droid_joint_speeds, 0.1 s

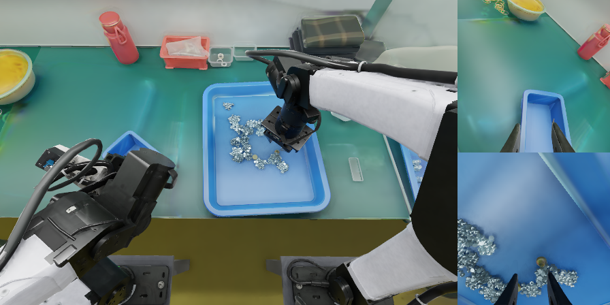R joints 19 105 69 -51 0 59, 317 -121 43, 5 2 -100, -64 -77 -5, 29. L joints -33 52 26 -38 -58 -82, 223 253 129, 66 58 -48, 75 -58 33, 31. Camera 59 3 557, 41 0 -91, 1 -100 0

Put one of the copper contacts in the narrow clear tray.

[-0.04, -0.03, -0.06, 0.04, -0.02, -0.32, 0.68, 0.00, 0.00, 0.00, 0.00, 0.00, 0.00, 0.66]
